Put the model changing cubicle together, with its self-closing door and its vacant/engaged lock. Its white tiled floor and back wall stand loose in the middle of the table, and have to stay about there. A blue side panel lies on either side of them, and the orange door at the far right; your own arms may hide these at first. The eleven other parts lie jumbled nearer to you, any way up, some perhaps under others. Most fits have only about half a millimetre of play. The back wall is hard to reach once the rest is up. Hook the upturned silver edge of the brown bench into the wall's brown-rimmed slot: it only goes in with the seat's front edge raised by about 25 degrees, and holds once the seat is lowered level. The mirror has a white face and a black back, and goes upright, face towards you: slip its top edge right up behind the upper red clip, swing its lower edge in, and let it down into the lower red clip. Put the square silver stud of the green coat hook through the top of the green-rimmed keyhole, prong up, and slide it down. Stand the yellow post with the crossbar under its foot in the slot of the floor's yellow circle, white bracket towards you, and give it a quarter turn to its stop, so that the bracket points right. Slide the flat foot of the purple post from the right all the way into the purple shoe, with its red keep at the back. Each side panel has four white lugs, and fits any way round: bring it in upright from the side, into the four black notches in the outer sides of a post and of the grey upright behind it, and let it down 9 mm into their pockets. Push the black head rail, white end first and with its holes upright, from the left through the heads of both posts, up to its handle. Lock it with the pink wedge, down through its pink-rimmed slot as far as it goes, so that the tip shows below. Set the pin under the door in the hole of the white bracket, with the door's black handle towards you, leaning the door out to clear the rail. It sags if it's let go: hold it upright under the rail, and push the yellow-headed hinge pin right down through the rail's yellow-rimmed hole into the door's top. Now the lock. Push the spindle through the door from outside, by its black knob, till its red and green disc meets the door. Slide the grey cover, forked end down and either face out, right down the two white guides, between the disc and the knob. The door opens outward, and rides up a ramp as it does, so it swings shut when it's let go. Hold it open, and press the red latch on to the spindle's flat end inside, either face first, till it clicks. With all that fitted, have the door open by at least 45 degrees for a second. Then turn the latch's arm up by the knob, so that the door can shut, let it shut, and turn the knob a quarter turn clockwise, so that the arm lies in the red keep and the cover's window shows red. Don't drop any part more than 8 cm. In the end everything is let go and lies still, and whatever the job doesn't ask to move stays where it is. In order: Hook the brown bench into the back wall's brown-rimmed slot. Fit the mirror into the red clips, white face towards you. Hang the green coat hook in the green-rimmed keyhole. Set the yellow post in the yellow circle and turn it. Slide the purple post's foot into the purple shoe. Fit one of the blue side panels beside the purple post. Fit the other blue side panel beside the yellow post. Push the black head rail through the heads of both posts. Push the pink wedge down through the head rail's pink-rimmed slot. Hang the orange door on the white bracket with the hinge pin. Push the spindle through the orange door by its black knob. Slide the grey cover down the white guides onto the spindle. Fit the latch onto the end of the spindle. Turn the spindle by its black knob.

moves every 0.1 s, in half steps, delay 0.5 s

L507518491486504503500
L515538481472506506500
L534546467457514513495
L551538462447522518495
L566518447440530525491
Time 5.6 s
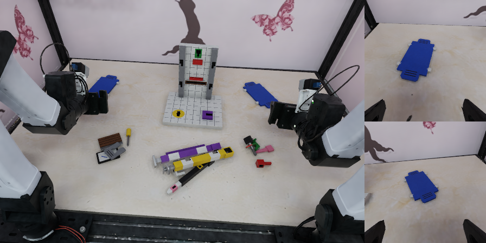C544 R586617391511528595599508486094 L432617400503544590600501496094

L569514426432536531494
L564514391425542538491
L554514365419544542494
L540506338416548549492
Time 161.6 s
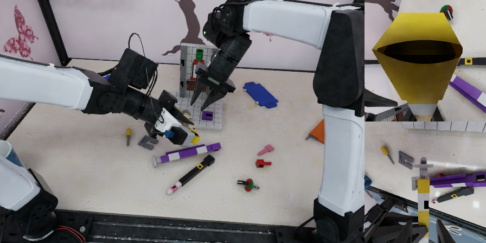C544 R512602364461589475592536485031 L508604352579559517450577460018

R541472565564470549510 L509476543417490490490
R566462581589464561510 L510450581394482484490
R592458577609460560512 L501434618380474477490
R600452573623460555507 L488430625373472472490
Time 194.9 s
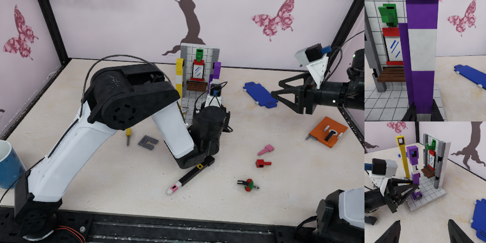C544 R564593377429532563566498575058 L528613393517503599599503483018

L486502505498494502500
L486500505498494502500
L486500505498494502500
L486502505498494502500
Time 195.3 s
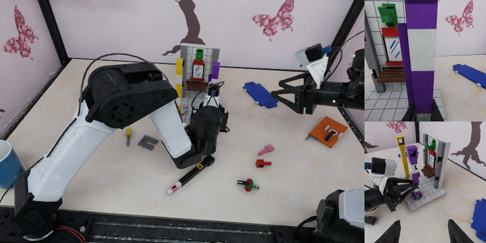C544 R564593377429532563566498575058 L528613393520503598598503480018

L486502505498494502500
L488502505498494504500
L488502503500494504500
L488502505500494502500
L488502503500494502500
L490502503500494502500
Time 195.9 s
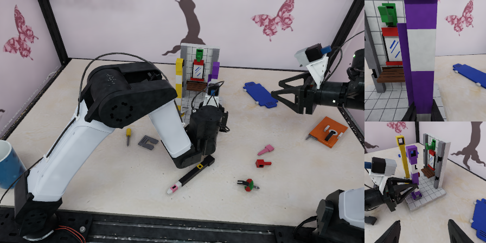C544 R564593377429532563566498575058 L528613393520503598598503480018

L490502503
L490502503
L490500503
L490500503
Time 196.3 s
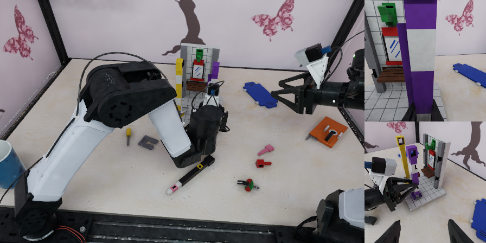C544 R564593377429532563566498575058 L528613393520504598598503480018

L490500503
L490500503
L490500503
L490500503
L494500502500498502500
L500500500500500500500
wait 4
L500500500500500500514
L498500500500500500511
L502500500500502498506
L510500499500506496500
L510500499500506496500
L510500499500506496500
L505498488500504496500
L500496476502502494500
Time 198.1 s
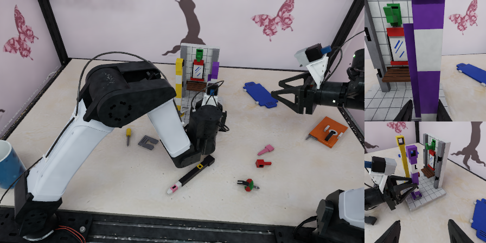C544 R564593377429532563566498575058 L526613393517504598598504483030

L498498454500504496500
L499500434
L502500442
L507498461
L524484478503510492500
L536480479503516490500
L540480479503518490500
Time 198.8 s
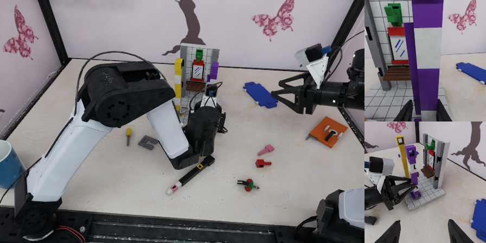C544 R564593377429532563566498575058 L525613390518504598598505482030

L542480479503518488500
L539480483503516490500
L533482485503514490500
L523486492503510492500
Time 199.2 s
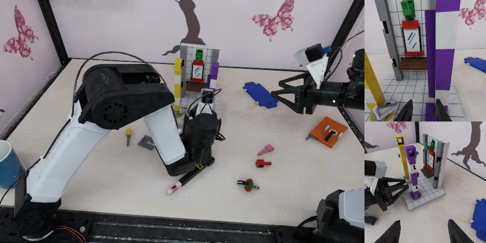C544 R564593377429532563566498575058 L521615387511506599599508489030

L514490499502506494500
L508492501
L504496502
hold
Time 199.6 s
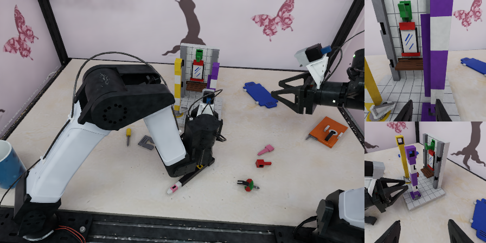C544 R564593377429532563566498575058 L523614385514505599599507486030

hold
hold
hold
hold
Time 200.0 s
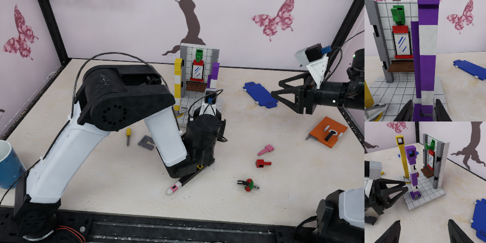C544 R564593377429532563566498575058 L525613385518504598598503482030

R495510518504500498493 L491500489497508510500
R489518537508498493493 L484498477494518521500
R463550565507494491475 L453498468487538541506
R438576583505490490479 L427502466481554560506
R416598587503486488468 L403518487471566568511
R406606581505488488478 L394534510465572571508
R403600568507488489478 L399552514461574561511
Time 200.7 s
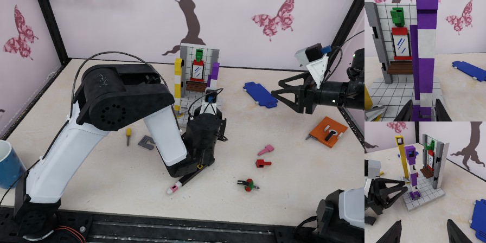C544 R564593378429532563566497575054 L525612384520504598598503480030

R400594556509488491490 L404572501454578554507
R421572538508490493500 L408570473451580536510
R440554525504494496500 L406556455450578522506
R471520518506498498500 L406518431454574500507
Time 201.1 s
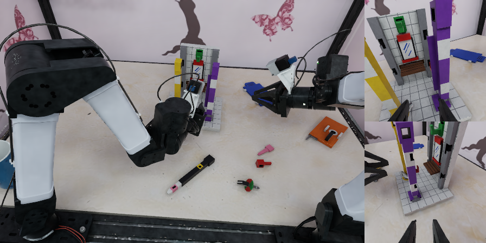C544 R552609387424537554558498582016 L511605382539517591589520458040

R487502517508502499500 L409486419459572483500
R497494516508502499500 L415448416472562470500
R497496512506502500500 L419420418483554461500
R497498510 L439432433491538467500
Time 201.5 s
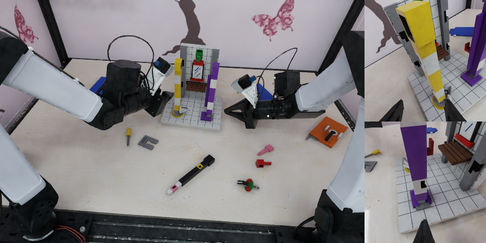C544 R536627391421542544549500587000 L489603391554539574571526435053

R497500510 L452450454496524476500
R497500508 L483480467495518484500
R498502504 L500498478495516490500
L507506483496512494500
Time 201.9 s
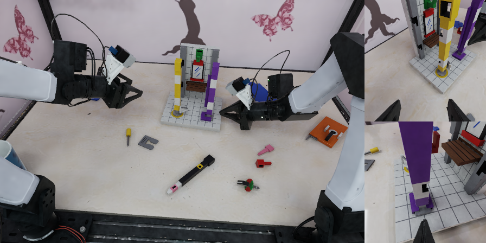C544 R534629392421542544548498588000 L468597386571543555557511418058

L505506490496508496500
L504508494496506498500
L502506494498506498500
L502506496
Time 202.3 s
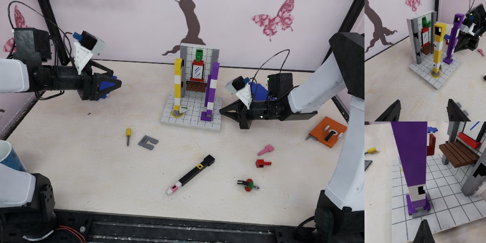C544 R534629393421542545548497587000 L459588382580535550551505414058

L500506500
L500506502
L500506502
hold
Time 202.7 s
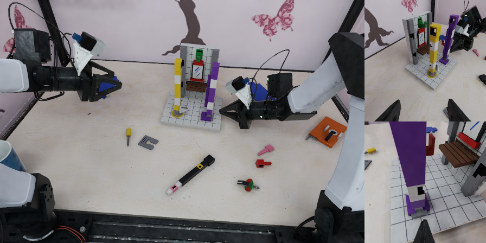C544 R534629393421542546549496587000 L459588380581534547549504413058

hold
hold
R494502504500502500500
R489504509502506500500
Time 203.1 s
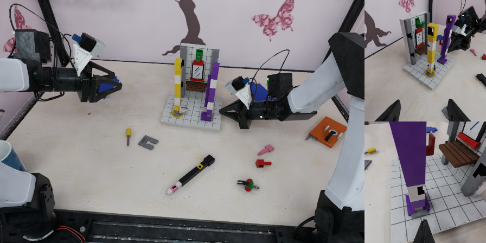C544 R534629393421542546549496587000 L459588380583534545547503412058

R479508510502506500500
R475512510502506502500
R476512506
R480510504
R484504503500504500500
R486502503
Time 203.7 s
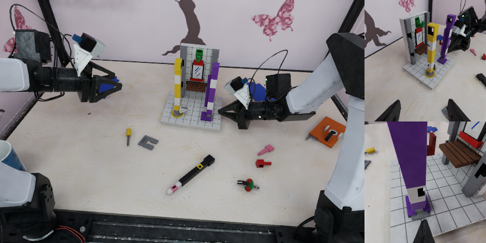C544 R533629394422542546549497587000 L459588380583534545547503412058

R488504501
R490504501
R490502499
R490500497
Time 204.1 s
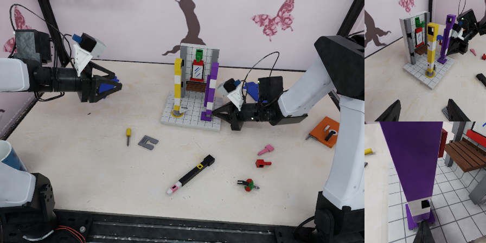C544 R528631395422541547550497587000 L459588380583534545547503412058

R490500497
R490500497
R490500497
R490500497
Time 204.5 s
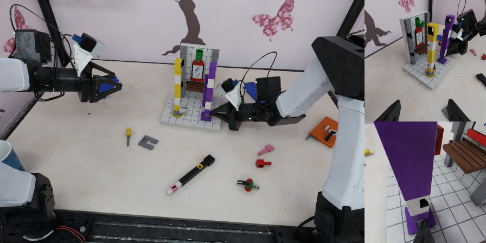C544 R527632395423542548551497586000 L459588380583534545547503412058

R492500497
R492500497
R492500497
R492500497
R492500497
R492500497
R492500497
R507490483500496500500
R524482468
R539468465
R553454462502500500500
R546454478
R537468485
R521490484
